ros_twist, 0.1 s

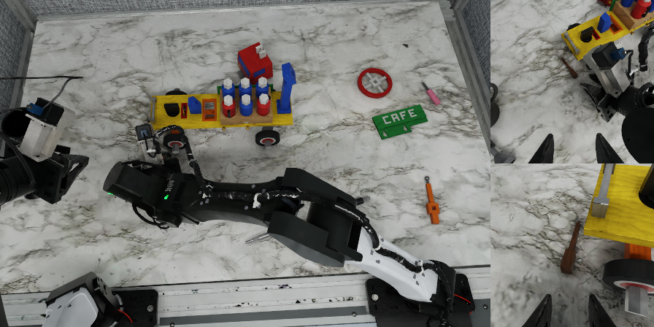R 311 224 33, 77 26 -59, 26 -96 -9, 33. L 239 312 212, 58 -34 -74, -51 -86 0, 37. Camera -24 27 790, 38 -1 -93, -5 -100 -1

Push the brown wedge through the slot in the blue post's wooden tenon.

right_twist: {linear: {x: 0.000, y: 0.000, z: 0.000}, angular: {x: 0.00, y: 0.00, z: 0.00}}
right_gripper: {position: 0.034}
left_twist: {linear: {x: 0.000, y: 0.000, z: 0.000}, angular: {x: 0.00, y: 0.00, z: 0.00}}
left_gripper: {position: 0.038}
